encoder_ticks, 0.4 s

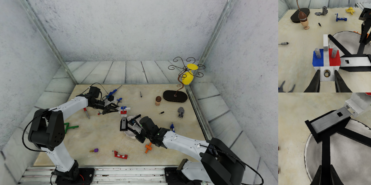R joints 46 78 35 -3 -10 -10, 223 -33 81, 35 60 -72, 86 -50 1, 15. L joints -9 107 75 -37 60 66, 361 95 145, 3 -88 -47, -100 -3 0, 21. Camera -55 -55 792, 66 -1 -75, -1 -100 0
2570,2941,2443,2014,1939,1933,15,1940,3268,2897,1626,2726,2804,21

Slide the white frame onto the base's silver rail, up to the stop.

2570,2941,2443,2014,1939,1933,0,1939,3263,2889,1630,2726,2802,0
